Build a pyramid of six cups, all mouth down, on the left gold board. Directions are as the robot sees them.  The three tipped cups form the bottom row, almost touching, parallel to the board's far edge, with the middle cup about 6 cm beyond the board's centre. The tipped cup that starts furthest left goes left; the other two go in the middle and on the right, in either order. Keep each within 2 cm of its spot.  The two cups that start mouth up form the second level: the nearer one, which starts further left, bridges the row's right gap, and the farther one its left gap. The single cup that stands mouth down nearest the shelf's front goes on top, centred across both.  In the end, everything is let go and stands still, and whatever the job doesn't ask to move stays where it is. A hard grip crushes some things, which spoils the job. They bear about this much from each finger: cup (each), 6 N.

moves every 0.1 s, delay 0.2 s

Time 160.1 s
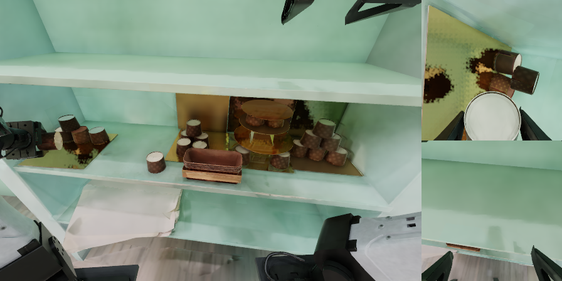C534 R537499326498554584600497505092 L365582366475559577493420559058

L512501497495509526500
L512498497495508527500
L512495497496508527500
L512494496495508527500
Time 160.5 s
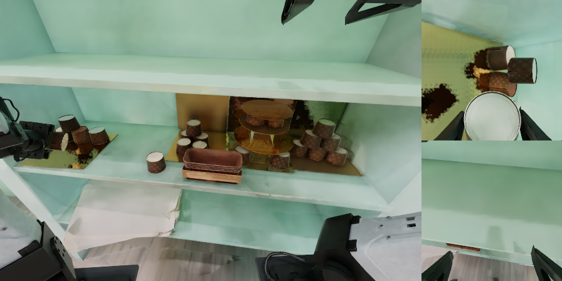C534 R537499326498554584600497505092 L368583369468552579519422559058

L512495495495507527500
L512494495495507528500
L512495495494506528500
L512496495493506528500
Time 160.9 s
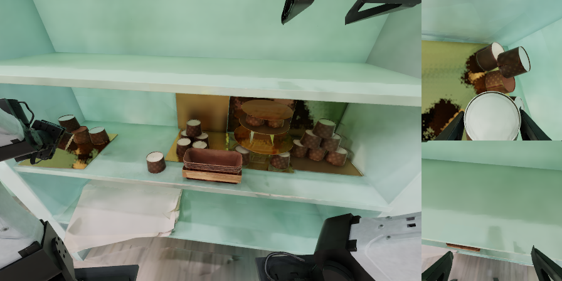C534 R537499326498554584600497505092 L372581371462543582544431557058

L513498494493506528500
L513499494492505527500
L513502493491504527500
L513502494491504527500
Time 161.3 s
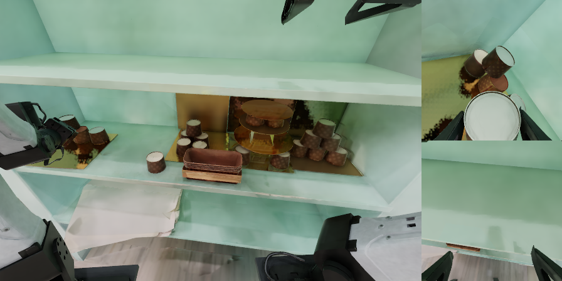C534 R537499326498554584600497505092 L375577372457532584565447554058

L513504493490503527500
L514507492490503527500
L514506492490502527500
L512508492489501523500
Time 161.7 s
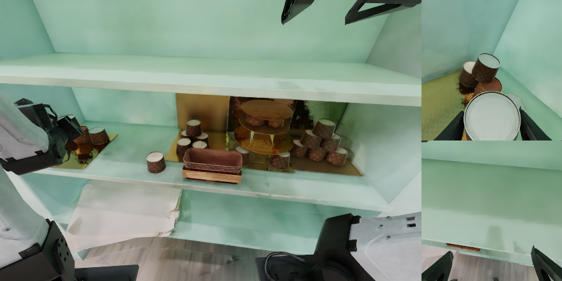C534 R537499326498554584600497505092 L380573374453520586580469551058

L511509491489501520500
L509508491491501518500
L507509491492500514500
L505511491493500508500
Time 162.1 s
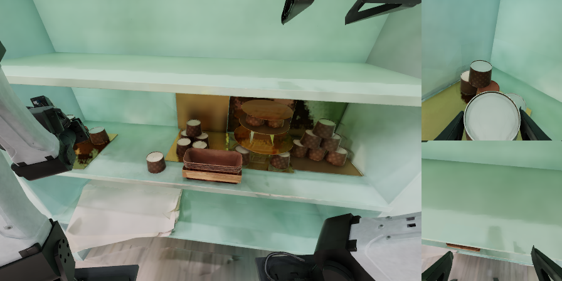C534 R537499326498554584600497505092 L383572374451513586586490550058

L504510491494500504500
L503509491495500502500
L503509492496500501500
L503509492496499501500
